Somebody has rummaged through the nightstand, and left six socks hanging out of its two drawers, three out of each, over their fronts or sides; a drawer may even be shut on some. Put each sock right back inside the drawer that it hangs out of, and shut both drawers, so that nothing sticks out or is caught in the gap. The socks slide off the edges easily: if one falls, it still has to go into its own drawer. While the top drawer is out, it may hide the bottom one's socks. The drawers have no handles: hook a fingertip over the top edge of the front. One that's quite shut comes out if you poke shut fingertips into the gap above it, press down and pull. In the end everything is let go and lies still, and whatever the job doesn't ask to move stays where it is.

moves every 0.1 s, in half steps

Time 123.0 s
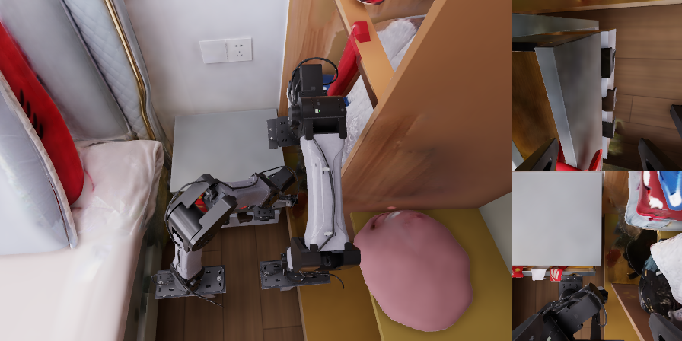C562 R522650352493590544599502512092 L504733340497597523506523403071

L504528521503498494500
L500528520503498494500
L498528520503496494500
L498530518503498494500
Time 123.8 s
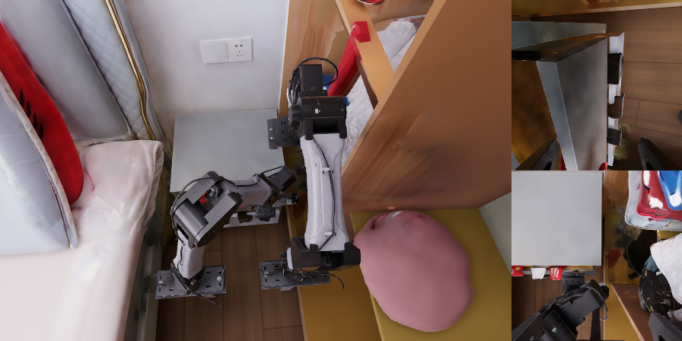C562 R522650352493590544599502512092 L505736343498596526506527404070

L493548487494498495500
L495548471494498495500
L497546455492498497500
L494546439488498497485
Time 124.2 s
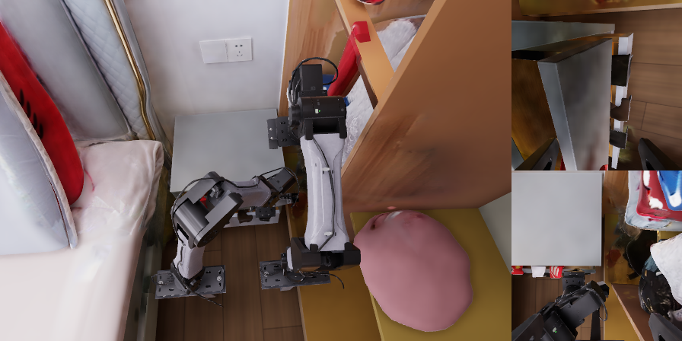C562 R522650353493590544599502512092 L505736345498595532507532405070

L496544425484498496485
L497542397478500496492
L497542371470502497500
L497540357466502497500
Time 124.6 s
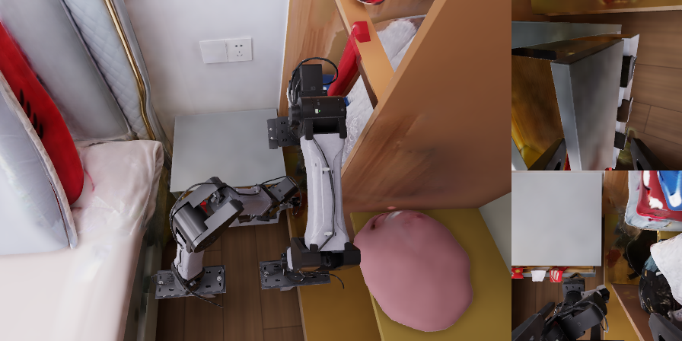C562 R522650353493590544599502512092 L505736343497592539509540409057

L497538353464502496500
L498536347456502495500
L498532343450502495500
L498530341444502494500
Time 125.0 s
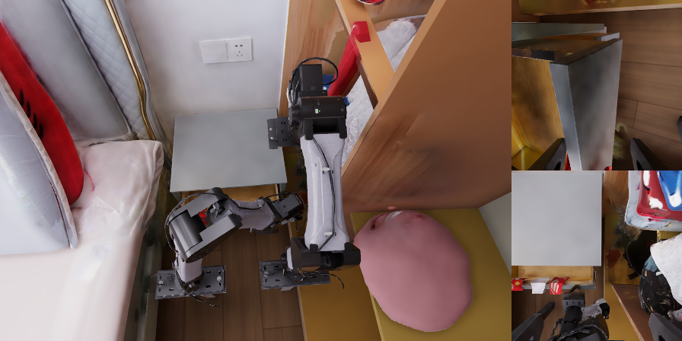C562 R522650353493590544599502512092 L506736331496592538508538408057

L498526341441502492500
L496528363445500492500
L493522389450500493500
L487518414456498495500
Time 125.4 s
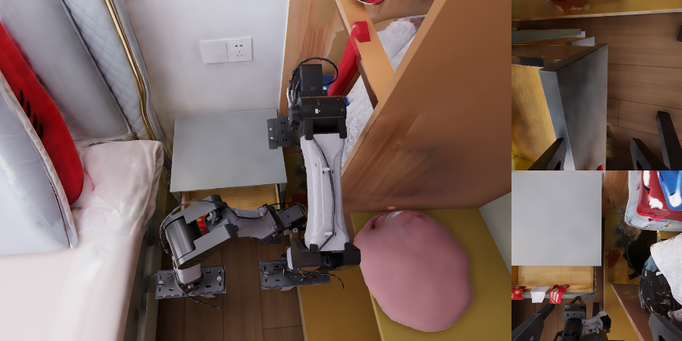C562 R522650353493590544599502512092 L509736320499596529507529404057

L483498428460498496500
L480480436464498498500
L479458450470498501500
L489432475482496498500
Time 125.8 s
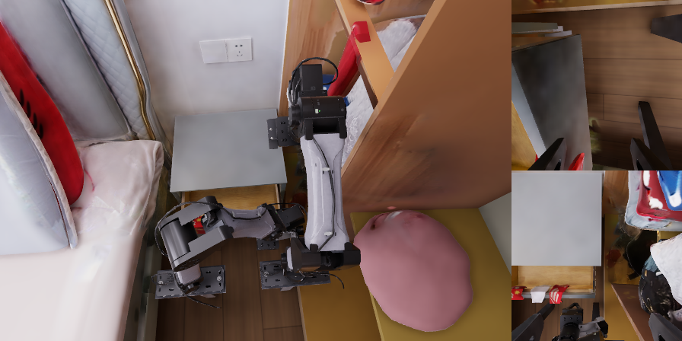C562 R522650353493590544599502512092 L506734313498599516506516401057

L499438488490496495500
L499460492492496495500
L491484487492498497500
L491492489492498497500
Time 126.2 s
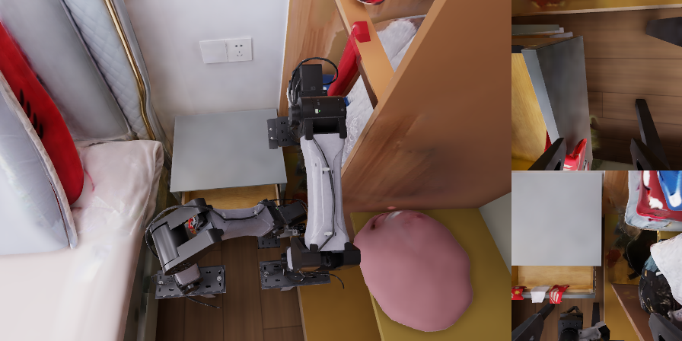C562 R522650353493590544599502512092 L507729313498599515506515401057

L497492492494498495500
L499492492494498495500
L499492494496498496500
L498494496
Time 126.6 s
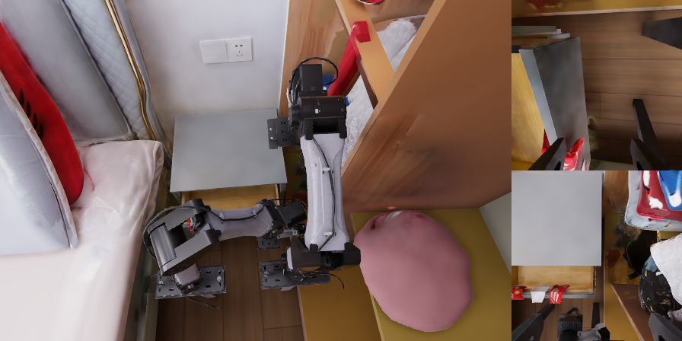C562 R522650353493590544599502512092 L507728312499599513506513401057

L496498498
L496502500
L494504499
L494504501
L494504499
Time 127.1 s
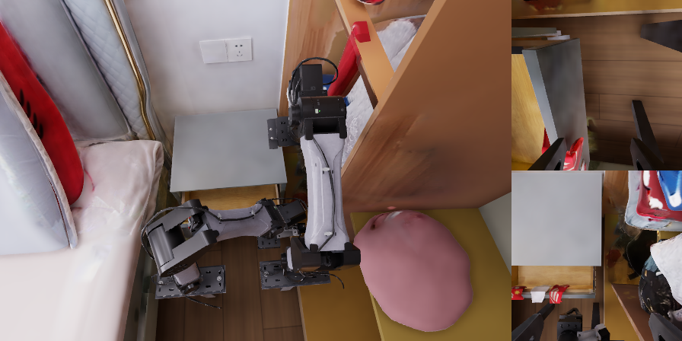C562 R522650353493590544599502512092 L507727312501599513507512401057

L496504500
L496502500
hold
hold
L497504530498500500500
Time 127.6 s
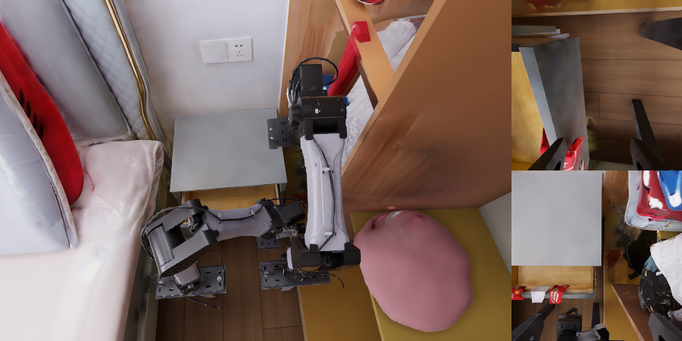C562 R522650353493590544599502512092 L506727312500599512507512401057

L496508560
L498508562496500500500
L510522561496506500500
L520534558496510498500
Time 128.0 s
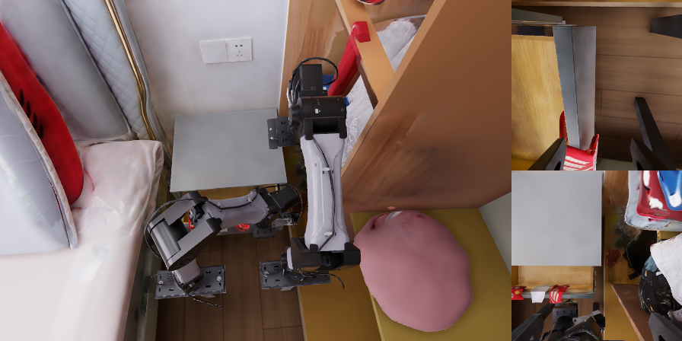C562 R522650353493590544599502512092 L503728319498599510512511401057

L522552544498510496500
L525562531501510494500
L531558513501510492500
L526558503499508494500
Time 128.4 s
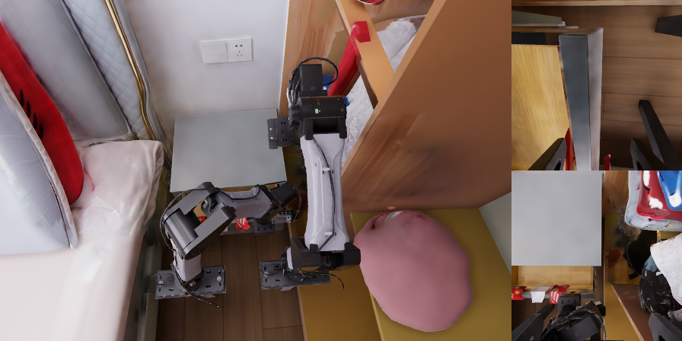C562 R522650353493590544599502512092 L503736324498600508510509401057

L519542488495506493500
L521528476492506495500
L519516468492506495500
L520512462490504495500
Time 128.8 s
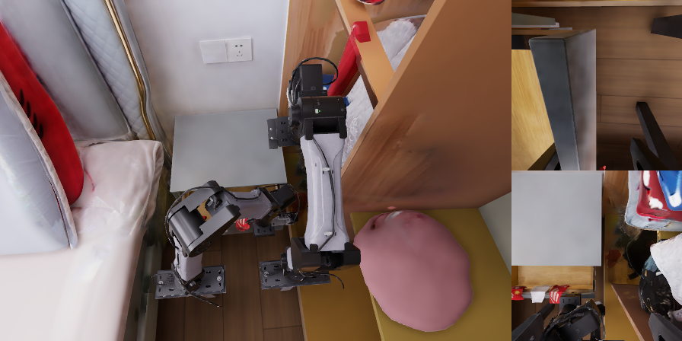C562 R522650353493590544599502512092 L504739322499600506510507401057

L519512454488504495500
L518510444484504494500
L519508434483502494500
L519506430481502494500
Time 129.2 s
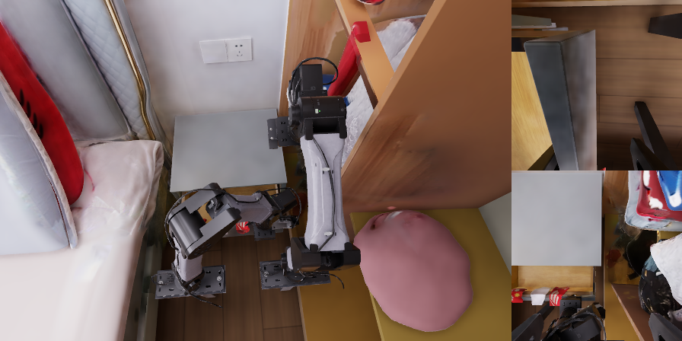C562 R522650353493590544599502512092 L504740320499600506509506401057

L520504426477502494500
L520504424475502493500
L518502421473502493500
L518502419473502493500
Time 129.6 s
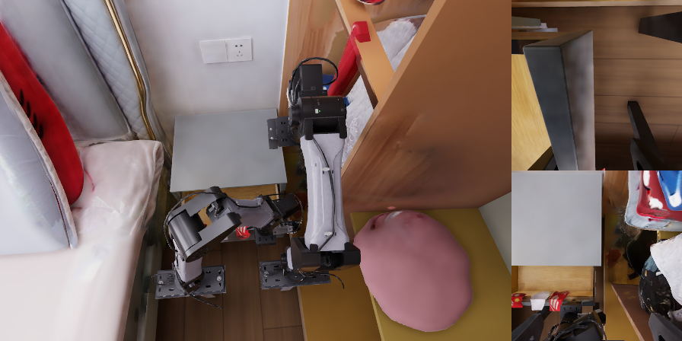C562 R522650353493590544599502512092 L505740314499600503509503400057

L517494429475502493500
L516486441479502494500
L515464455481502494500
L514444465484502494500
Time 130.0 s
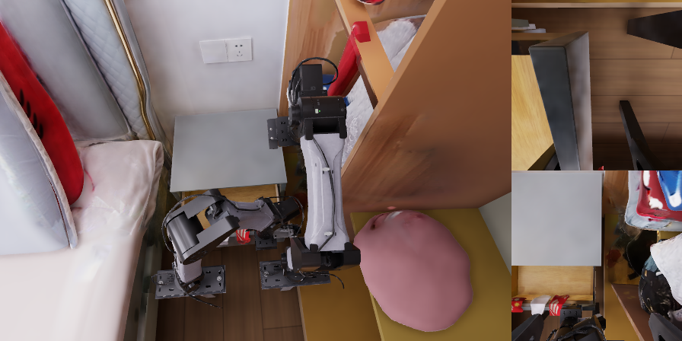C562 R522650353493590544599502512092 L505738310500600498509498400057

L498424480486502497535
L485412492488502497535
L459436508494502499519
L444466520500504502500
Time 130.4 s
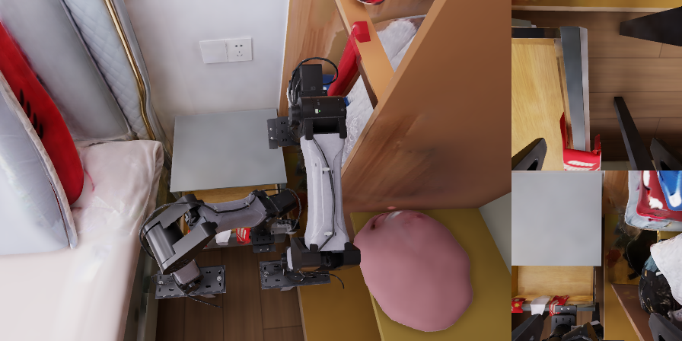C562 R522650353493590544599502512092 L502727311504600496511495401091

L440490520502506504500
L453502507499508506500
L461502508502510504500
L468500515506510503500
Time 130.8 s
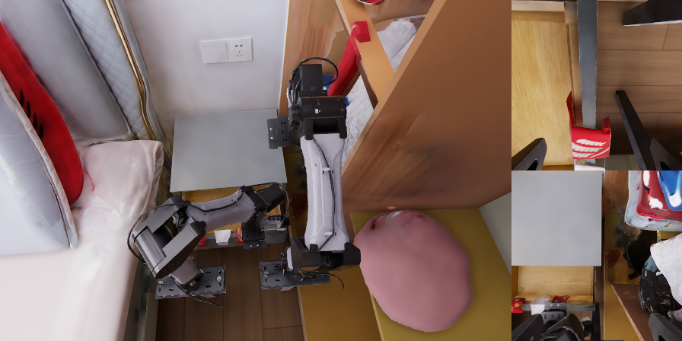C562 R522650353493590544599502512092 L495727312503600495511494401091

L466500517506508503500
L472500517508508503500
L478502516508508503500
L480502516508508503500
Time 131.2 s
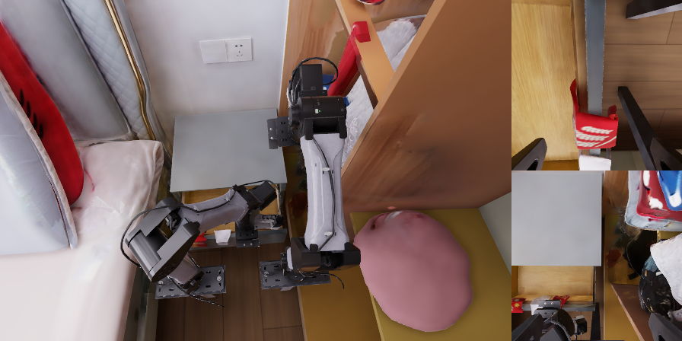C562 R522650353493590544599502512092 L491727313502600495510495401091

L482500518508506501500
L484500520508506501500
L486500519508506501500
L492500517508506501500
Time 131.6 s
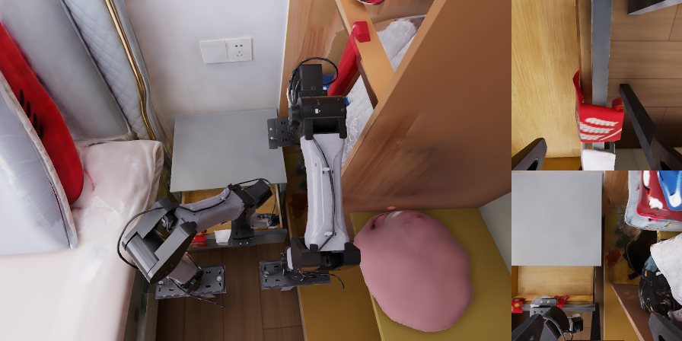C562 R522650353493590544599502512092 L488727314501600495510495401091

L497500514508506499500
L501498514508506499500
L503498514508506499500
L505500515506504499500
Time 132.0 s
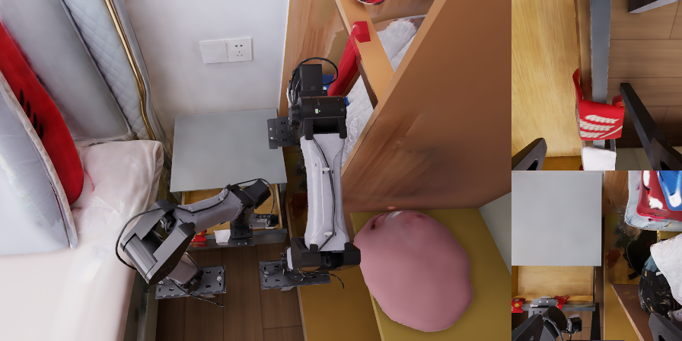C562 R522650353493590544599502512092 L487727314501600496510496401091

L505500515506504499500
L505500515506504499500
L503500510
L503500506
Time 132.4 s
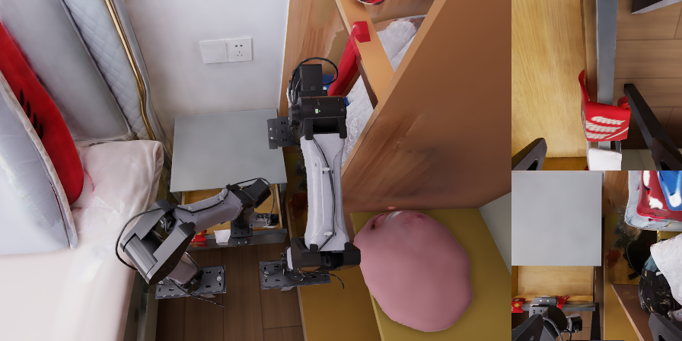C562 R522650353493590544599502512092 L487727316502600498508498400091

hold
hold
hold
hold
L498510496
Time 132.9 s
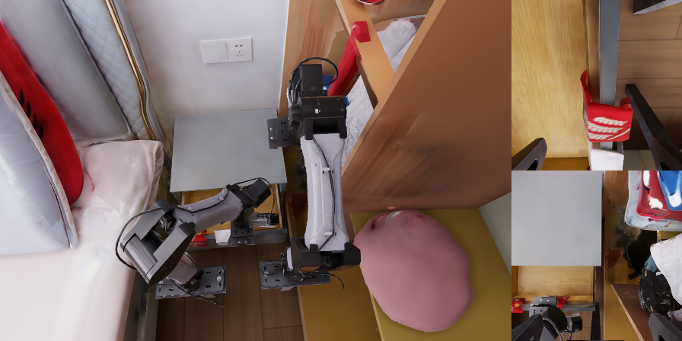C562 R522650353493590544599502512092 L487727316502600499507499400091

L497522490
L493534485
L494540483
L499540490
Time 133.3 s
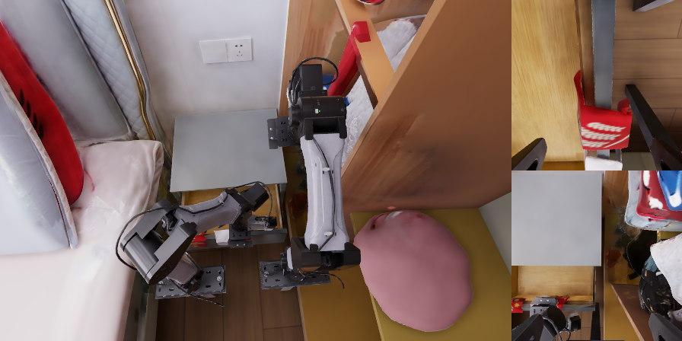C562 R522650353493590544599502512092 L486731315502600499507499400091

L503542494
L502536496
L503530494
L503520494498498502460
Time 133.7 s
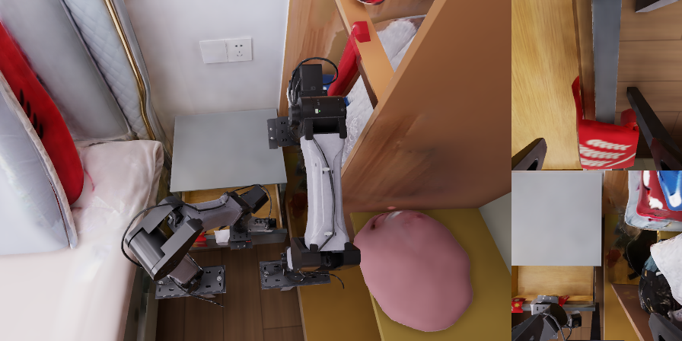C562 R522650353493590544599502512092 L486735315503600500507500400082

L501516494498498504460
L497514490496498504460
L497512490496498504460
L497512490496498504460
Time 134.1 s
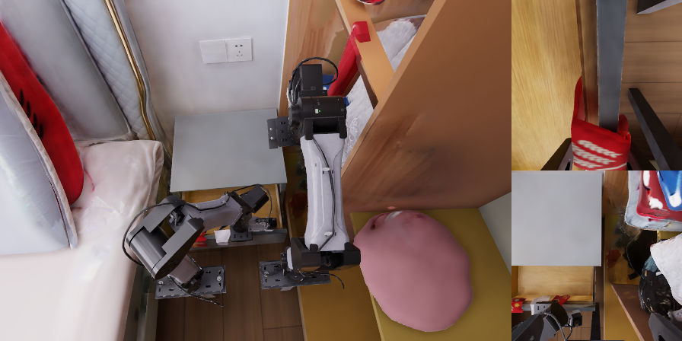C562 R522650353493590544599502512092 L487735315504600501507500400043

L497512488496498504460
L495510489496498504460
L495508489496498504460
L495508489
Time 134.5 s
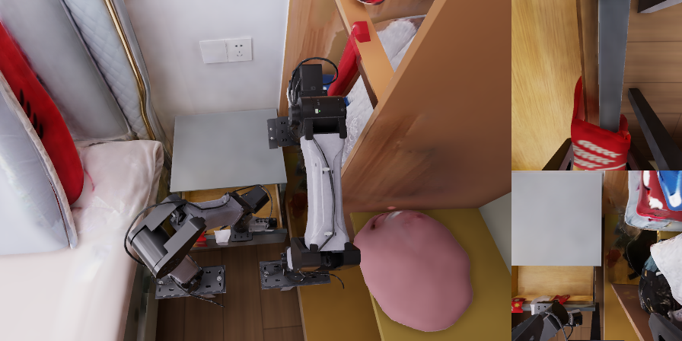C562 R522650353493590544599502512092 L487736316503600501508501400042

L495502489
L495496489
L495486489
L495476489
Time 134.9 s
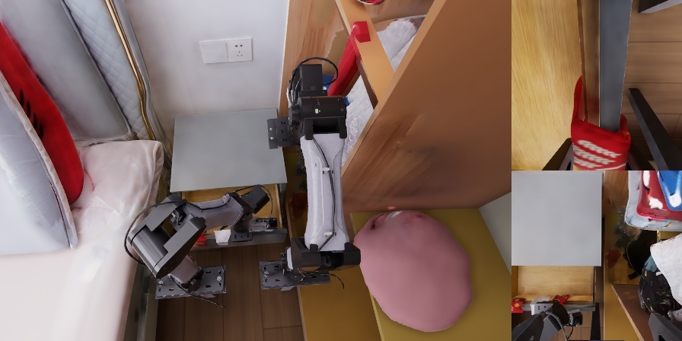C562 R522650353493590544599502512092 L487736315503600501509501400042

L495446493
L494418495
L495388510
L496372524
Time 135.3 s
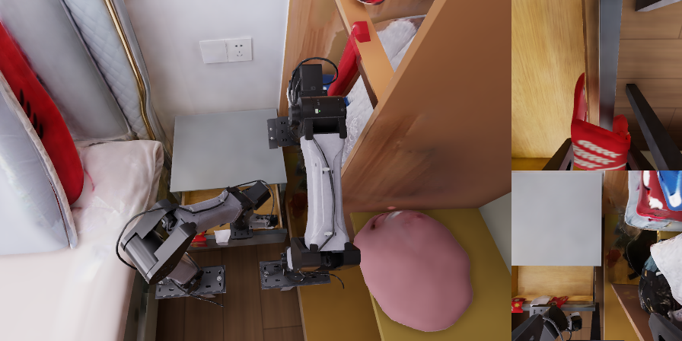C562 R522650353493590544599502512092 L487727316501600500509500400042

L494402519
L491436511
L485466492496504502490
L488472495
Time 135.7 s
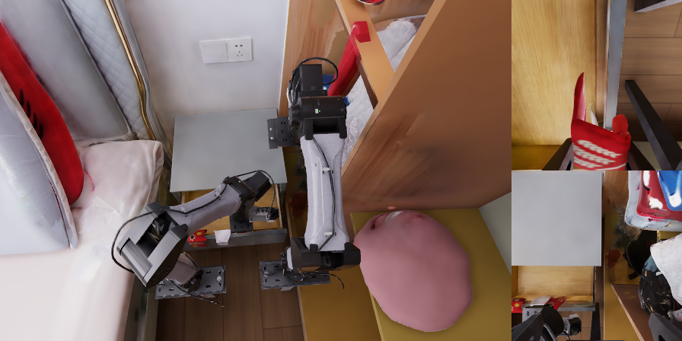C562 R522650353493590544599502512092 L487720318500600499509499400042

L496472502
L499472506
L501474508503502494490
L505480509503502494490
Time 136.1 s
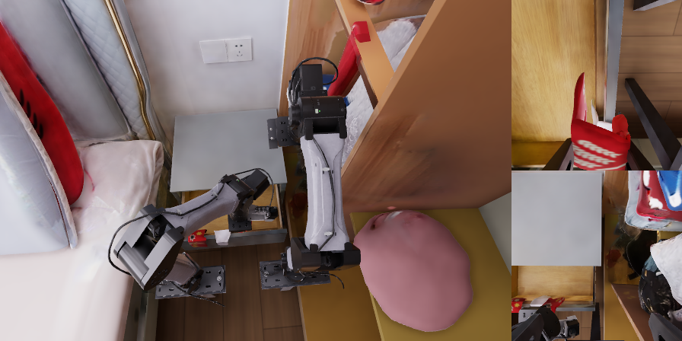C562 R522650353493590544599502512092 L486717318500600499508499400042

L504490502
L502498498
hold
hold
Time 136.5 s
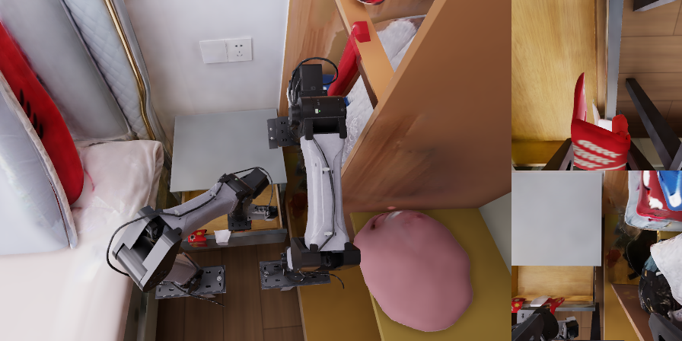C562 R522650353493590544599502512092 L486717318501600499507499400042

hold
hold
hold
hold
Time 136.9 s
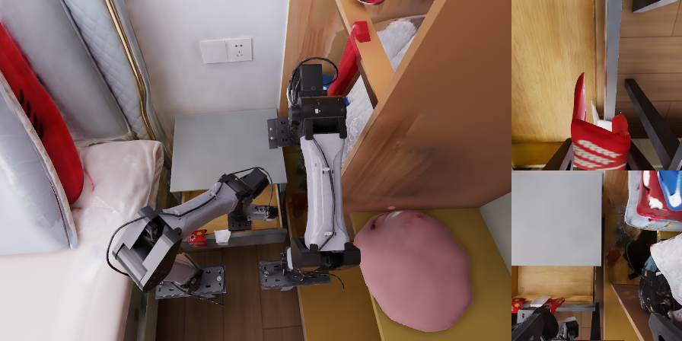C562 R522650353493590544599502512092 L486717318501600498508498400042

L499500532
L498500562
L496502578
L496526578498504504490
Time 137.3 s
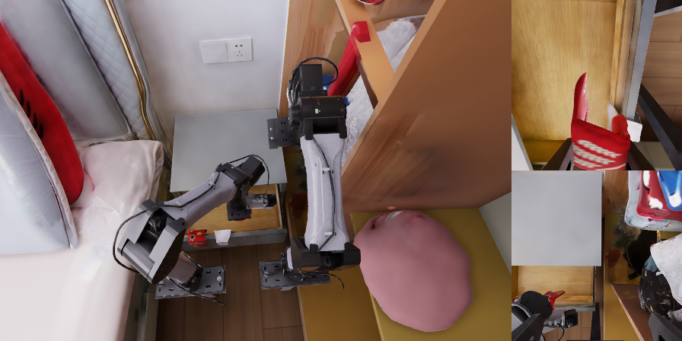C562 R522650353493590544599502512092 L485715327503600500511500401042

L495544572498506504490
L498546562498508504490
L503564547502506502490
L509580533502506500490
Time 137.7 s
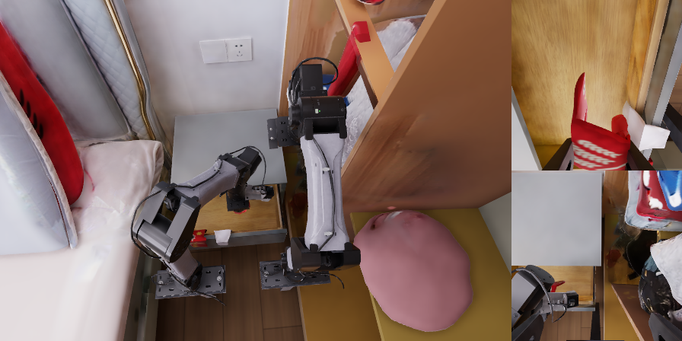C562 R522650353493590544599502512092 L484721335502600498510498400042

L506574521
L499588508
L498598502
L498588500
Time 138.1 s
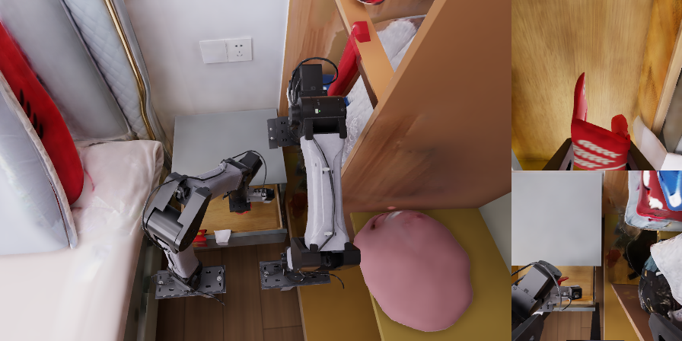C562 R522650353493590544599502512092 L485729337502600499509499400042

L498594500
L500596504
L498586500
L496572496
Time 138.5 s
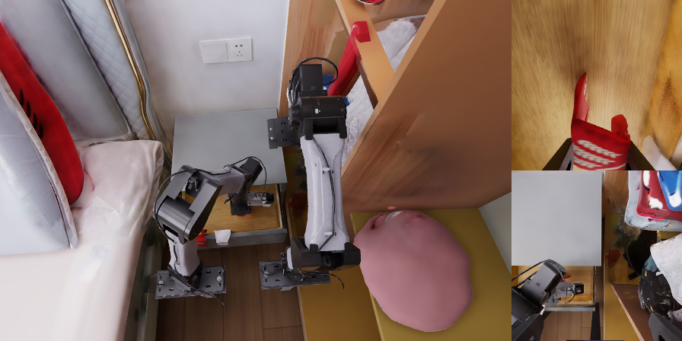C562 R522650353493590544599502512092 L485739339503600500509500400041

L495566489
L492564479494502503490
L490548477493502505490
L495530485498502502514
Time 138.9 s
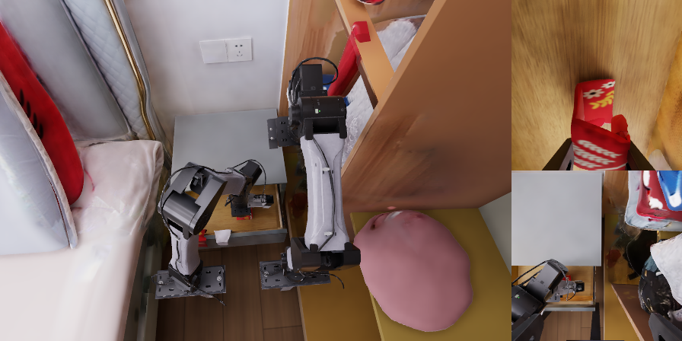C562 R522650353493590544599502512092 L485744339502600500509500400042

L495526487498502502514
L494526483496502504513
L494526481496502504500
L494524483496502504500
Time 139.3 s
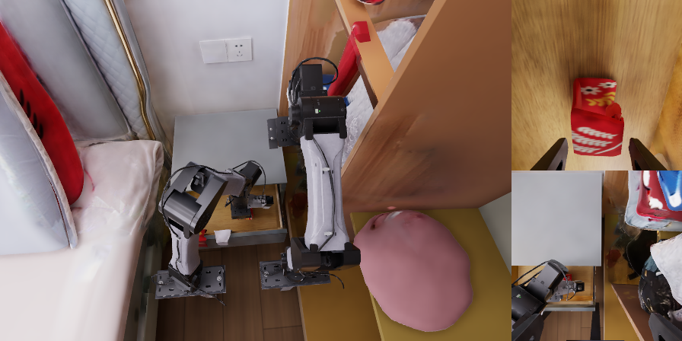C562 R522650353493590544599502512092 L485746338502600500509500400054

L495516489
L498478498
L498446498
L498404498
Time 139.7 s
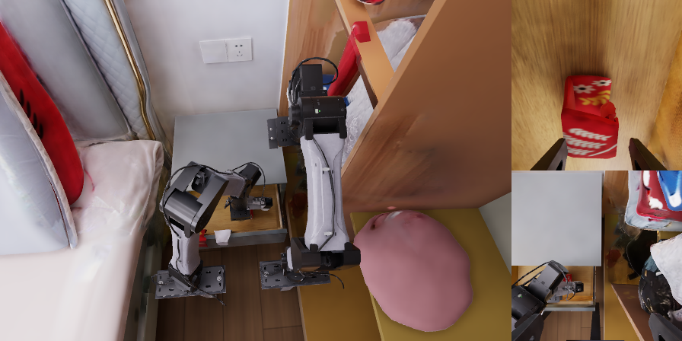C562 R522650353493590544599502512092 L484747337502600499509499400054

L500364500
L503382506
L498424498
L489466485493500505500
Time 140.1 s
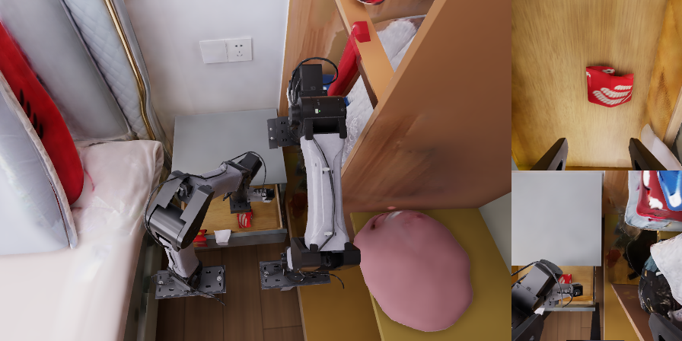C562 R522650353493590544599502512092 L485732339503600502509502400054

L491480485491500505500
L497480494
L498478498
L502482502
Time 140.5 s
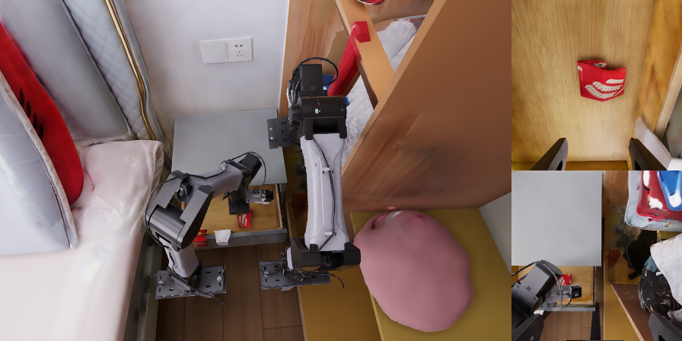C562 R522650353493590544599502512092 L484731337501600498509498400054

L502486502
L502488504
L502490504
L502492504
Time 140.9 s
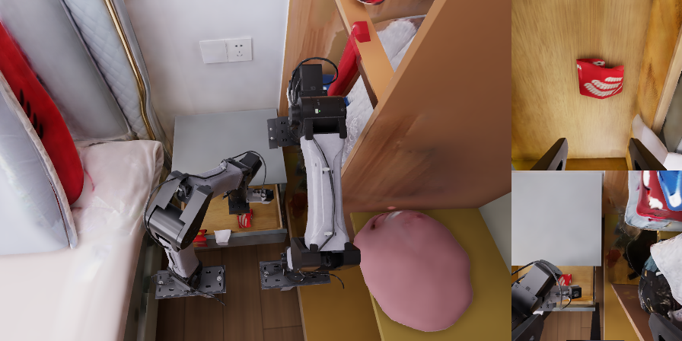C562 R522650353493590544599502512092 L484730337500600497509497400054

L504496504
hold
hold
hold
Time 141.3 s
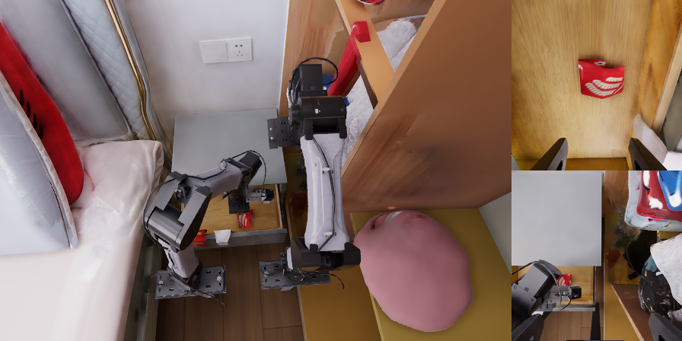C562 R522650353493590544599502512092 L484730337501600498509498400054

L486500476502500498538
L471498451502500498538
L462500436502500500520
L459504427
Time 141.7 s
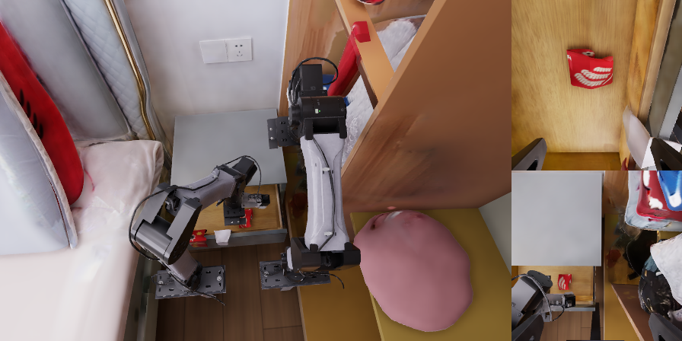C562 R522650353493590544599502512092 L480727331502600500509499400091

L461508428
L461510428
L473510449
L476512455
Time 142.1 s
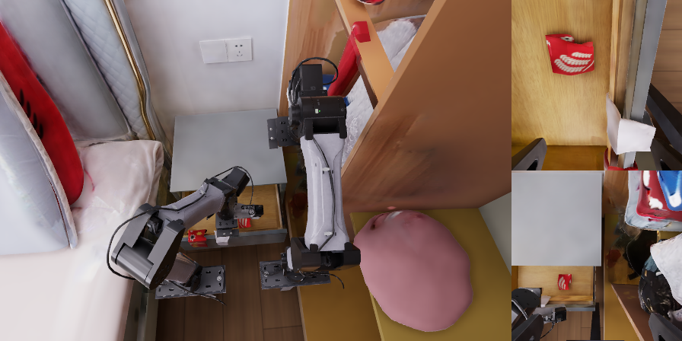C562 R522650353493590544599502512092 L476726323503600501508501400091

L474514455494500503500
L473516451494500503500
L474512455494500503500
L478514460493500505500
